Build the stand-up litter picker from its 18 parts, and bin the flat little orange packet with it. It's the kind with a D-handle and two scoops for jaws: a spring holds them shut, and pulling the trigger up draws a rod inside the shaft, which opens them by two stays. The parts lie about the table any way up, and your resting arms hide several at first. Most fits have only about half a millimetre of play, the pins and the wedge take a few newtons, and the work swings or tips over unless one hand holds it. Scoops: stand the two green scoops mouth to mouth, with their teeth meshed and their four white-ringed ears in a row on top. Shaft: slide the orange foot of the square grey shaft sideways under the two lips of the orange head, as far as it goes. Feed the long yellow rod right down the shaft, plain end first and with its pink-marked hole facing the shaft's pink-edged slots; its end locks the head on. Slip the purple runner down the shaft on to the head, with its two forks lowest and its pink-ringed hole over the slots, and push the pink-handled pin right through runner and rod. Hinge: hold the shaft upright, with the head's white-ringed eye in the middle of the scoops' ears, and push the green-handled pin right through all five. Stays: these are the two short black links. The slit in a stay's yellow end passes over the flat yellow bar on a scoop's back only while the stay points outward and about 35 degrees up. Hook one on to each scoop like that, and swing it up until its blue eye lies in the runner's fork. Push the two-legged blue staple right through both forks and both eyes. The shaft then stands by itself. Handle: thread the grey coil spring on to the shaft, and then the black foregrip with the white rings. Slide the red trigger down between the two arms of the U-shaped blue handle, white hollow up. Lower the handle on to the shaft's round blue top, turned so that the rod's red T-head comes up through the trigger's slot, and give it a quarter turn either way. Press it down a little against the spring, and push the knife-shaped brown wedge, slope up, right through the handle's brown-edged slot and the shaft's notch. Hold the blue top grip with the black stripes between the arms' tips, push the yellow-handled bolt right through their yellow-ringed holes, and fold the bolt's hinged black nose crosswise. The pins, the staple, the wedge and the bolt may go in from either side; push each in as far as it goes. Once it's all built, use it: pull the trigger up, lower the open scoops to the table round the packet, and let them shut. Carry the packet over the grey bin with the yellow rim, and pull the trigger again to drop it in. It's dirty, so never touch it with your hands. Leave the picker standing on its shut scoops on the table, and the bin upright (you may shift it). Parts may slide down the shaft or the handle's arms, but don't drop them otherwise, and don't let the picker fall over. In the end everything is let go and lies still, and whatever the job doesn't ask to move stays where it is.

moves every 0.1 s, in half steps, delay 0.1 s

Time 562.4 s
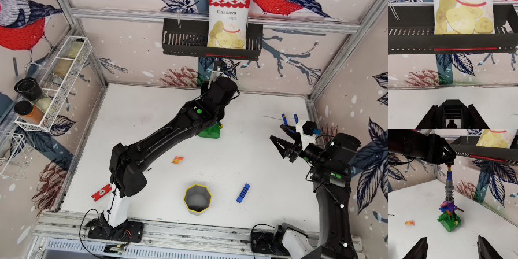C558 R572659348430514569570498571054 L522650396510530595599500489031

L497534500
L496524499504502493490
L494498497506502492490
L494488497507502490490
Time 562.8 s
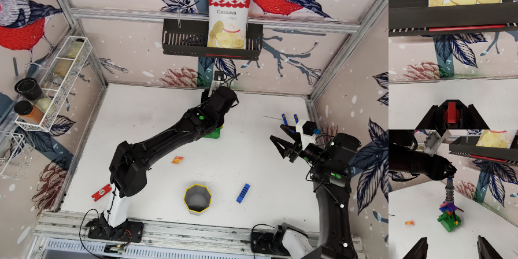C558 R572659348430514569570498571054 L522661396509531595599502490031

L497494497504502493490
L497500497504502493490
L497492497504502493490
L494490497503502494490
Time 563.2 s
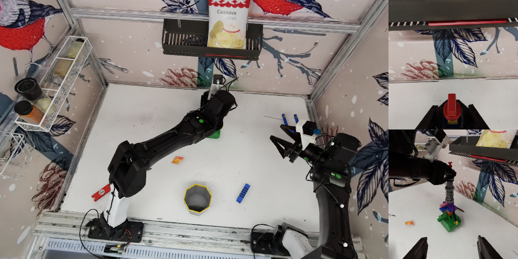C558 R572659348430514569570498571054 L522664396510530595599501490031

L494488497503502494490
L494490497503502494490
L494492497503502494490
L494492497503502494490
